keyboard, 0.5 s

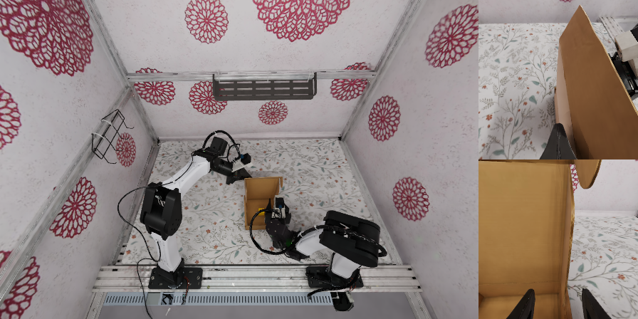R 142 788 402, 4 14 99, 100 -2 -4, 47. L 27 699 468, 85 52 -7, -8 -1 -100, 0. Camera 891, -2 78 63, 100 2 0

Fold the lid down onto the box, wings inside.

R> a1 r4 s24
